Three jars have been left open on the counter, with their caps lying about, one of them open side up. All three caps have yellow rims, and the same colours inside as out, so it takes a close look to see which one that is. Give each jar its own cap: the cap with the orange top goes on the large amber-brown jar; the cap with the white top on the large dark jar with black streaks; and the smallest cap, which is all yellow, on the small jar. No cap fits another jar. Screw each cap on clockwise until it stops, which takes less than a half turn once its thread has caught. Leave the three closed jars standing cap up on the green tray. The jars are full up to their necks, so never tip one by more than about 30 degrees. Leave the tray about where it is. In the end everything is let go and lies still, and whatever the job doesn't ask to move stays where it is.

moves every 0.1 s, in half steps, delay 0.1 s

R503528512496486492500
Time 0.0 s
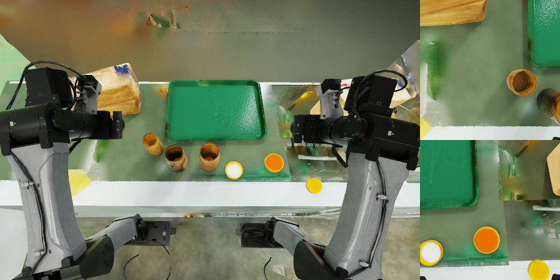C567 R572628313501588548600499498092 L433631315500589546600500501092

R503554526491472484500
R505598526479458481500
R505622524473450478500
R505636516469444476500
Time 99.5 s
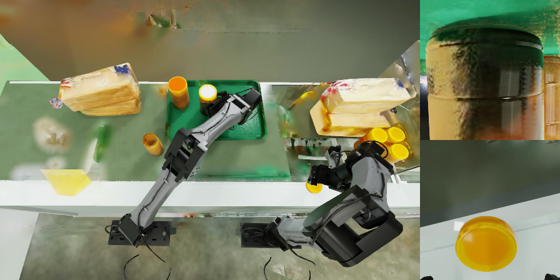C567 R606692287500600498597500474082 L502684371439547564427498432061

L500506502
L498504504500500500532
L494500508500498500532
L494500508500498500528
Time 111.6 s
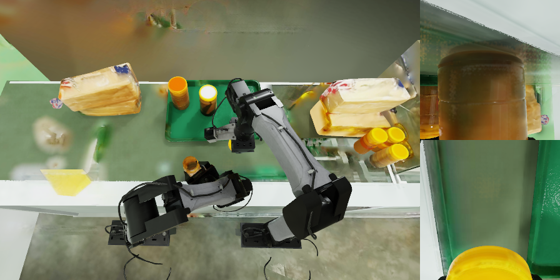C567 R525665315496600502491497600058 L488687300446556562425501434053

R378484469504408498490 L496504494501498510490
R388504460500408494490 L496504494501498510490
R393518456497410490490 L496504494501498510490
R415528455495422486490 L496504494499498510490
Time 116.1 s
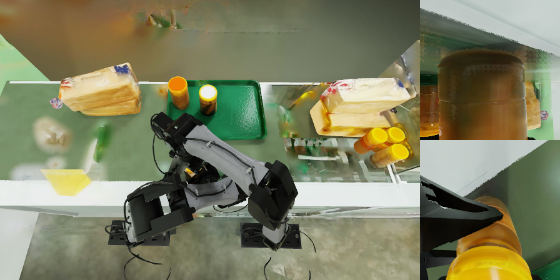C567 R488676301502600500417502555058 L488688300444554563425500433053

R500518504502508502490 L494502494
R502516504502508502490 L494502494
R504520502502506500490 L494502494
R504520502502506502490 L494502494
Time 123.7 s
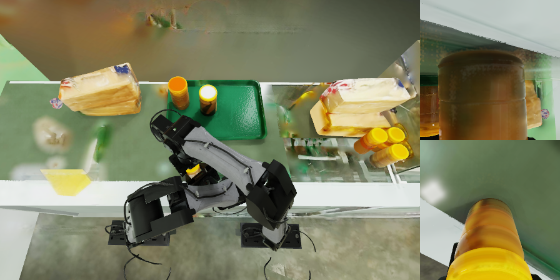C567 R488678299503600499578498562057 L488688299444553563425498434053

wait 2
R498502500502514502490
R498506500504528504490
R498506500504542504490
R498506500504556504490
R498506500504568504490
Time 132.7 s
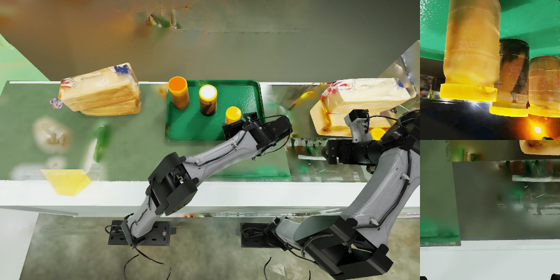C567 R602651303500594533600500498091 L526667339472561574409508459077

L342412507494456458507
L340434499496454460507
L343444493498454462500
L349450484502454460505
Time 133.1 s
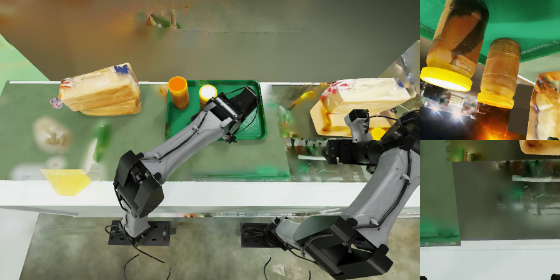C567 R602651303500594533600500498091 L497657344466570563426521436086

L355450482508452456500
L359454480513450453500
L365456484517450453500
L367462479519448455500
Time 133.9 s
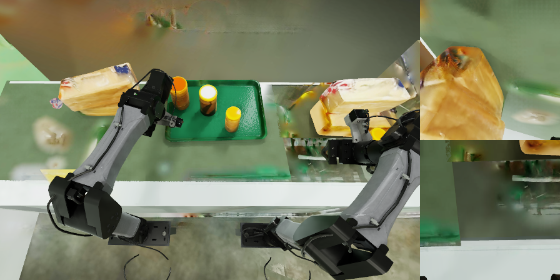C567 R602651303500594533600500498091 L445660338458582539480534408089

L459466484521476483500
L490474493516490491500
L502484496508496498500
L504480496508498500500
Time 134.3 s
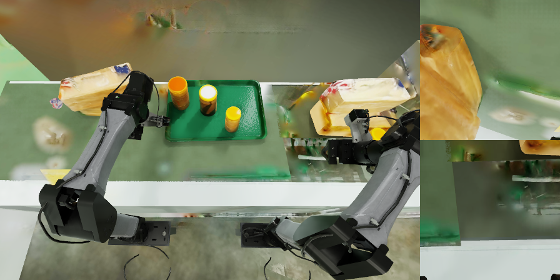C567 R602651303500594533600500498091 L436662335457584534493534406089

L506474500510498497500
L506472500510498497500
L506472500510498497500
L506472500510498497500
L506472500510498497500
L506472500510498497500
L504474500510498497500
L502474500508498500500
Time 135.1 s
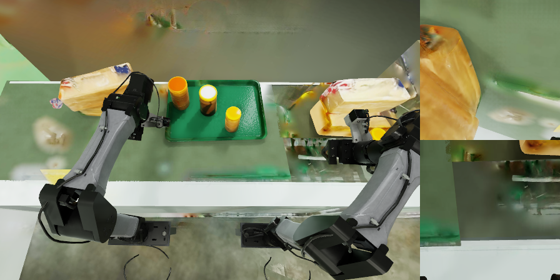C567 R602651303500594533600500498091 L436663335457584533493534406089

L502474500508498500500
L502474500508500500500
L502474500508500500500
L502474500508500500500
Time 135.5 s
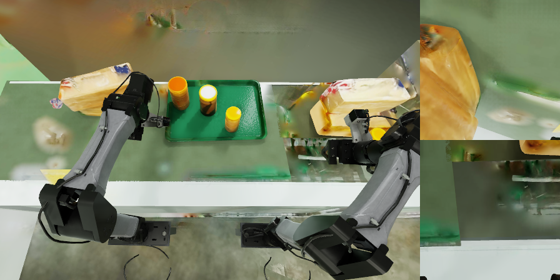C567 R602651303500594533600500498091 L436663335457584533494534406089

L502474500508500500500
L502474500508500500500
L502474500508500500500
L502476500508500500500
L502482500
L502490500
L500496502
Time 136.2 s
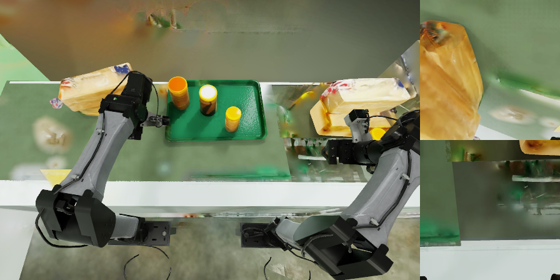C567 R602651303500594533600500498091 L436660335458583536494537407089

L500496502
L500496502
hold
hold
L500496502
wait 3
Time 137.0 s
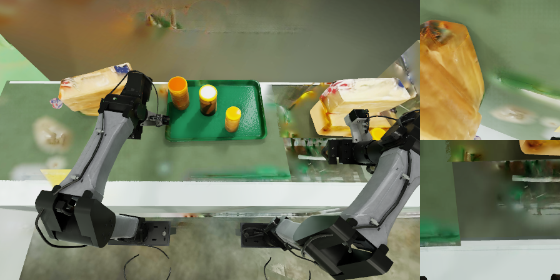C567 R602651303500594533600500498091 L436659335458583537495538408089

hold
hold
hold
hold
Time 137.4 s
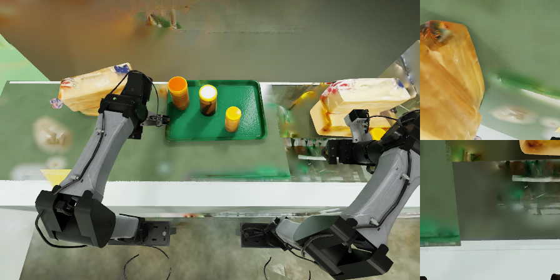C567 R602651303500594533600500498091 L436659335458583537494538408089

hold
hold
hold
hold
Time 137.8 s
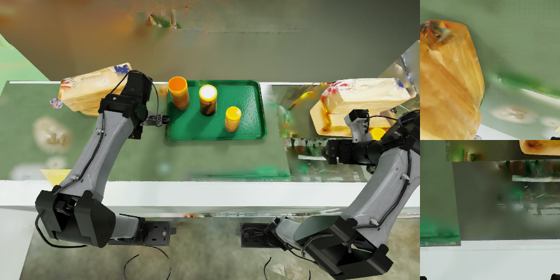C567 R602651303500594533600500498091 L436659335458583537494538408089

hold
hold
hold
hold
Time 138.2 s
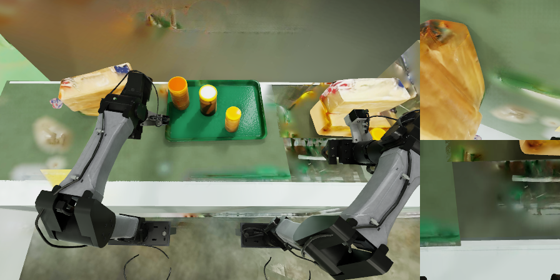C567 R602651303500594533600500498091 L436659335458583537494538408089

done
